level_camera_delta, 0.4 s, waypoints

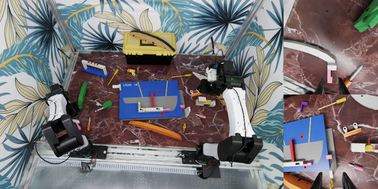R 315 754 466, -19 88 44, 97 24 -7, 29. L -381 905 372, -4 100 2, 84 2 55, 21. Camera 979, 1 87 50, 100 -1 0

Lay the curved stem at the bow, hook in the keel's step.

R500500500500500500499 L506497489495501496499
